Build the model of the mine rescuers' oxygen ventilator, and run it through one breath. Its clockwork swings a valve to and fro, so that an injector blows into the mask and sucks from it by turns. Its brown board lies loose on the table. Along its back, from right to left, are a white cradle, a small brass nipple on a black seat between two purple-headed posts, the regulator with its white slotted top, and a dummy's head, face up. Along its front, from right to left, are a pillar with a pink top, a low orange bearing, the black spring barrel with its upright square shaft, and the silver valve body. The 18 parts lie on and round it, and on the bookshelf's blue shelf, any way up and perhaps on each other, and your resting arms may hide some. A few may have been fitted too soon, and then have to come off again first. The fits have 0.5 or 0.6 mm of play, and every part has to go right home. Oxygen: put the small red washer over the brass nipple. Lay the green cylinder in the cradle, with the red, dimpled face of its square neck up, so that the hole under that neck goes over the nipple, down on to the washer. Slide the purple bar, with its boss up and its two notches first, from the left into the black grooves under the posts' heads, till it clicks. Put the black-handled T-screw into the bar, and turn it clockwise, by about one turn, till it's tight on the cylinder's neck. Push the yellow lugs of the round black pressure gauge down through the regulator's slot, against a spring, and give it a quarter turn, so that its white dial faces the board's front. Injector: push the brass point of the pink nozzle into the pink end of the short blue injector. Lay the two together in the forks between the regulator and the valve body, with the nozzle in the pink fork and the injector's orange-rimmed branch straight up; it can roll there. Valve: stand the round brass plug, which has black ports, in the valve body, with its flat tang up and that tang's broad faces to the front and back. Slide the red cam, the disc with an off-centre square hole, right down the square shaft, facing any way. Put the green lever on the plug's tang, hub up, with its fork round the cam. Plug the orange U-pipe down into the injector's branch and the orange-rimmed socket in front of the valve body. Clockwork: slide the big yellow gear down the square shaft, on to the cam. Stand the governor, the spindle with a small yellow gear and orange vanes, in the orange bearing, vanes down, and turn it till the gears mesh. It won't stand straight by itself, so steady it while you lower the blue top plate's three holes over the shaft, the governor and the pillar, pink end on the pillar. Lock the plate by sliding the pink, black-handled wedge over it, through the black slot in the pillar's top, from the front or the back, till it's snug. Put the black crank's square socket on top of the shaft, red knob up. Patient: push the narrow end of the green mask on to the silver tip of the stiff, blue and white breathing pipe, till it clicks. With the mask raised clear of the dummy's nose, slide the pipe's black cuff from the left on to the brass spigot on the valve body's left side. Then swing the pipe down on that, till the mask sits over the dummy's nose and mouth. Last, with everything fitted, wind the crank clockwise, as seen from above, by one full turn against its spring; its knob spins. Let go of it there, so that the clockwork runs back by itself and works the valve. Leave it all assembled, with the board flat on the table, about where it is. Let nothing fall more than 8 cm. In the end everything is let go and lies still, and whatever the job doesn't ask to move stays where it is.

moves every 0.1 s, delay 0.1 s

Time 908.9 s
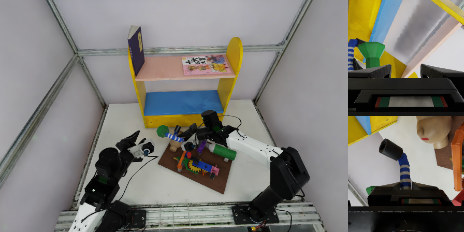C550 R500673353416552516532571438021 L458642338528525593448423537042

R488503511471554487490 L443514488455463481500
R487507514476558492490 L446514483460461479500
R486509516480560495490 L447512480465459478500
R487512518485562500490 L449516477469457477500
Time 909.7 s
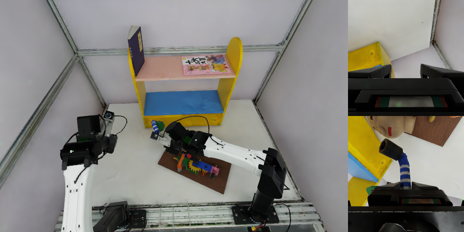C550 R483677349454570554460538417021 L420650334479578559403474501042

R484506520512560524490 L462559462487454474500
R483516517516555527490 L474555469491461477500
R478523515520551529490 L481543476495467480500
R490532510518537523490 L492523488499479487500
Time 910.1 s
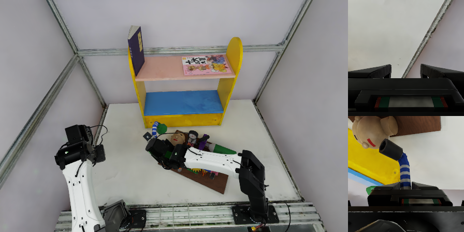C550 R475687349473561575422531446021 L408669322475590536409491460042

R503537507516525517490 L498508496501488492500
R514525507513517511490 L503499502503495496500
R516514511512514508490 L504498501502498497500
R509500512511511507490 L504498501502499498500
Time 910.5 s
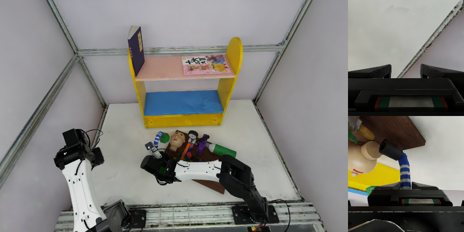C550 R475701346478555581412525459021 L407671321476591534413495451042

R506495511510509505490 L504499501
R507494510509508502490 L504498501
R508495509509508501490 L504499500
R509496509508508500490 L504499499
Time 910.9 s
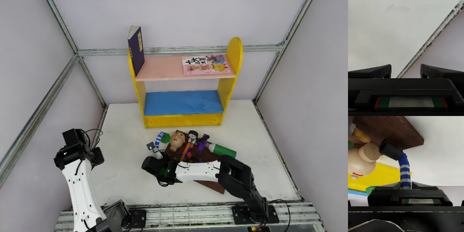C550 R474700347477552582411522461021 L407671321476591534413495451042

R509497509508508499490 L504499499
R509497509508508499490 L504499499
R509497509508508499490 L504499499
R509497509508508499490 L504499499
R509497509508507499490 L504499499
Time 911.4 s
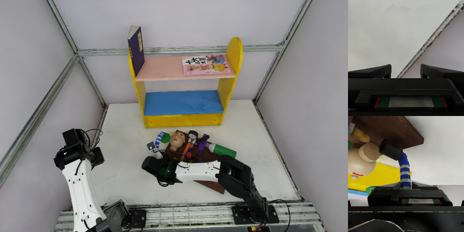C550 R474700347477552582410521461021 L407671321476591535413496451042

R509497508508507499490 L503499499
R509497508508507498490 L502499499
R510497508508507498490 L502499498
R510497508508507498490 L502499498
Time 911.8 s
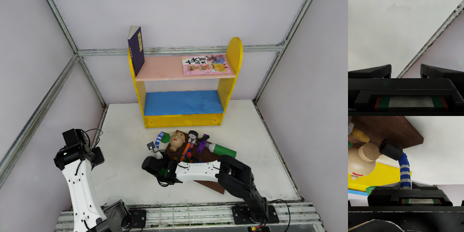C550 R474700347476552582410521461021 L407671321477591535413497451042

R510497508508507498490 L502499498
R510497508508507498490 L501499498
R510497508508507498490 L501499498
R509497508507507498490 L502500498
R508497507506507498490 L502499499
R508498507506506498490 L502499498
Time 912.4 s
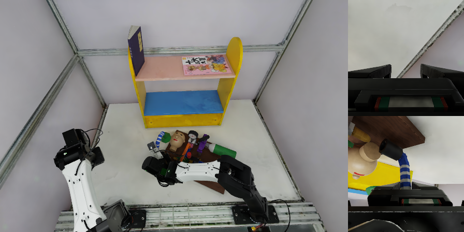C550 R475700347477551583410521462021 L407671321477591535413497450042

R508497507506506498490 L501500498
R508498507506506498490 L501499498
R507498507506506498490 L501499498
R507498506506506498490 L501499498
R507498507506506498490 L501499498
R507497507506506498490 L502499498
R507497506506506498490 L502499499
R507497506506506498490 L502499499
R507497506506506498490 L501500498
R507497507506506498490 L501500498
R507497507506506498490 L501499498
R506498506506505498490 L501500498
R505498505505505498490 L501500498
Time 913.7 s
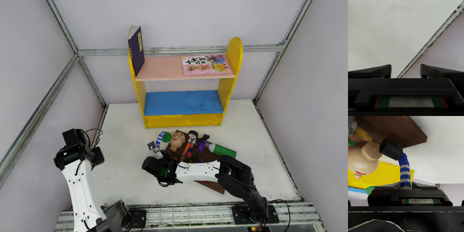C550 R475699348479550584409522464021 L407671321477591535413497450042

R505499505505505499490 L501500498
R505499505505504499490 L501500498
R505499505504504499490 L501500498
R505499505504504498490 L501500498
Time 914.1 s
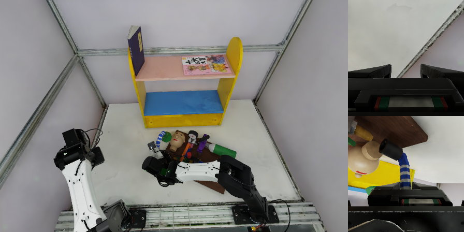C550 R475699348479549584409522464021 L407671321477591535413497450042

R505500505504504498490
R505500504504504498490
R505500504504504498490
R505500504504504498490
R505500505504504498490
R505500505504504498490
R504500504504504498490
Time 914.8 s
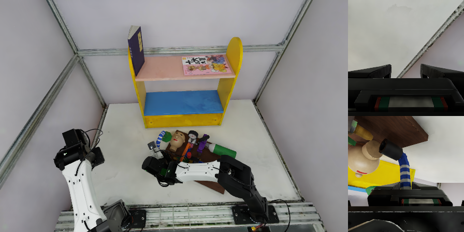C550 R476699348479549585409522465021 L407671321477591535413497450042

R504499503503503499490
R503499503503503499490
R503499503503503499490
R503498503503503499490
R503498503503503499490
R503499504503503499490
R503499503503503499490
R503499504503503499490
R503499503503503499490
R503499503503503499490
R503499503503503499490
R503499503503503499490
R503499504503503499490
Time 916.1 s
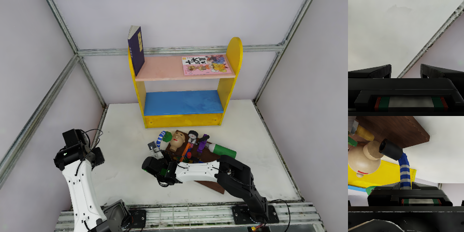C550 R476699349481548586409523466021 L407671321477591535413497450042

R502499503502502499490
R501498502
R500497501
R500497501
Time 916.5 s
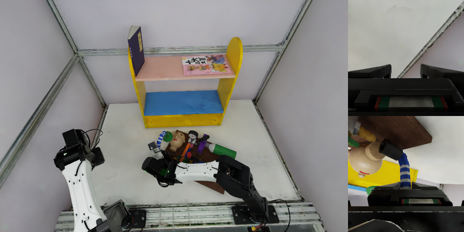C550 R477700349482547586409525468021 L407671321477591535413497450042

R500497501
R500497501
R500497501
R500497501
R499498501
R499498501
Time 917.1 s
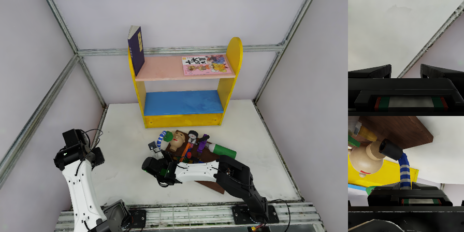C550 R477699349483547587408525468021 L407671321477591535413497450042

R499498501
R499498501
R499498500
R499498500
R499498500
hold
R499498500
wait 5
R501502500501500500490
R503505501502500500490
R505505500
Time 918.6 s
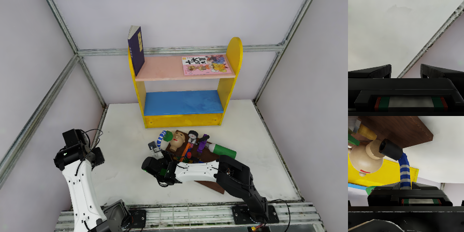C550 R477699349482546587408524469021 L407671321477591535413497450042

R508507498
R508507497
R506503498
R504499499
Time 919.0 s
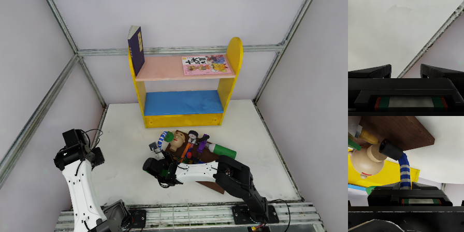C550 R478701349483545587408525469021 L407671321477591535413497450042

R504499499
R504499499
R504500499
R504500498
R504500498
R504500498
R505500499
R505500499
R505500499
R504500498
R504500498
R504500499
R504500499
R504500499
R504500499
R504500499
R504500498
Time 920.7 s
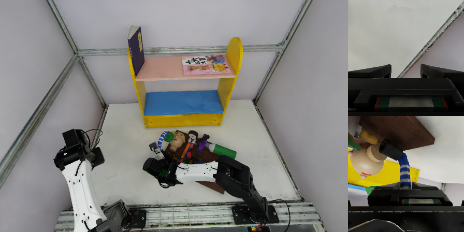C550 R478701349483545588408525469021 L407671321477591535413497450042

R504499498
R502496499
R501494500
R501494500
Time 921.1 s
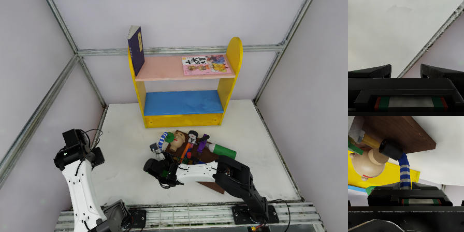C550 R479702349483546587409526469021 L407671321477591535413497450042

R501494500
R500494500
R501494500
R501494499
R501494499
R500494499
R502492500
R503489499
R503490499
R502490499
R502490499
R502490499
R502490499
R502490499
R502490499
R502491499
R503494500
R503496500
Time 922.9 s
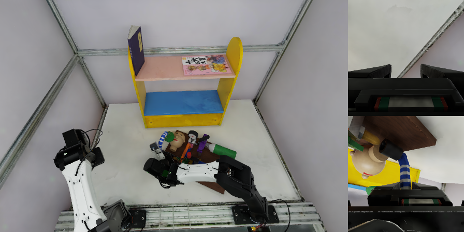C550 R479700349483545588408525469021 L407671321477591535413497450042

R502496499
R502497499
R502498499
R502498500
R502497499
R502497499
R502497499
R502497500
R502498500
R501498500
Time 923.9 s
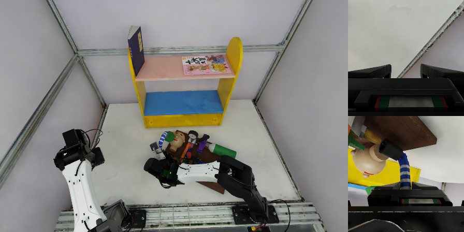C550 R479700349483545588408525469021 L407671321477591535413497450042

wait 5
R501502499499499499490
R500504499
R500505499
R499504499
